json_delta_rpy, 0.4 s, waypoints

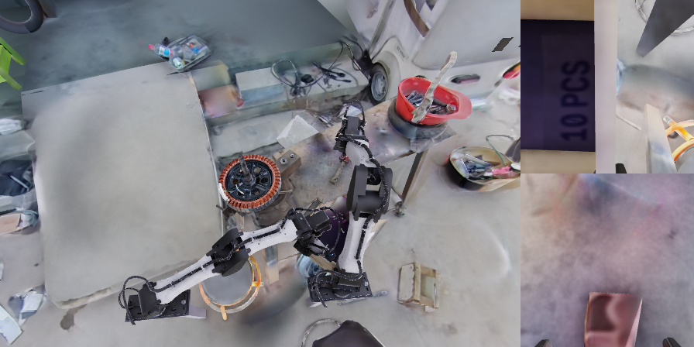R 523 -472 643, 45 -40 -80, -63 -78 3, 65. L 152 -258 500, -18 -33 -93, -70 70 -11, 6. Camera -96 -50 1529, 52 -3 -86, -9 -100 -2

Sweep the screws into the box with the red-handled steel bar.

{"right": {"position": {"x": -34.2, "y": -19.6, "z": 48.9}, "rotation": {"roll": 0.4, "pitch": 0.9, "yaw": 0.8}, "grip": 0.70}, "left": {"position": {"x": 0.0, "y": -0.5, "z": 0.1}, "rotation": {"roll": 0.2, "pitch": 0.3, "yaw": 0.1}, "grip": 0.00}}
